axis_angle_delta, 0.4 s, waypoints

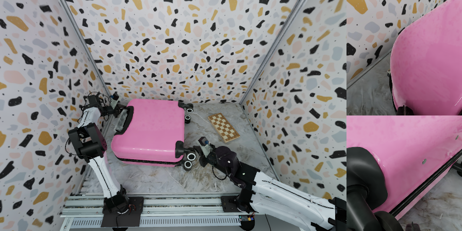R 229 -68 193, 69 60 -41, 67 -74 4, 0. L 540 376 178, 58 -73 -36, -79 -61 -3, 0. Camera -58 62 802, 64 -2 -77, -1 -100 1

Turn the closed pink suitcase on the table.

right position: -4.1 5.3 0.3; rotation: 0.65 0.14 -0.75 3.3
left position: 3.1 -3.4 -0.2; rotation: -0.68 -0.01 -0.73 7.9
